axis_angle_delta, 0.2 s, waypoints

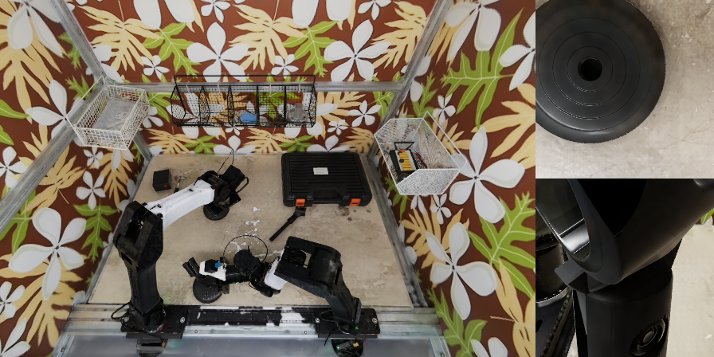R 107 161 95, -8 98 -18, 100 8 0, 15. L 384 122 95, 32 15 -93, 60 -79 8, 79. Camera -101 -70 889, 62 2 -79, 1 -100 -2

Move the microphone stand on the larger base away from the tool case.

right position: 0.6 -0.1 -0.7; rotation: -0.06 0.04 -1.00 5.2; gripper: 0.0
left position: 0.9 1.5 -0.7; rotation: 0.59 -0.12 0.80 10.1; gripper: 7.9
